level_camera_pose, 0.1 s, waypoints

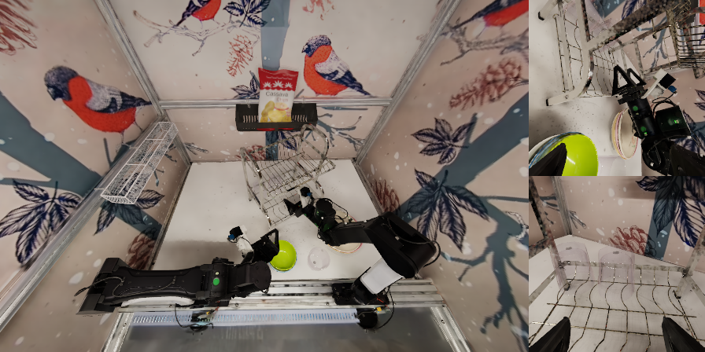R 130 661 422, -57 16 81, 82 0 58, 80. L 6 583 199, 43 36 83, 53 -84 9, 90. Camera 797, -1 77 64, 100 1 0
R532665356443516581582500558080 L502646300543536583553416509090

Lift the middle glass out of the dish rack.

R523667367444515581582501557086 L502646300543537582553416509090
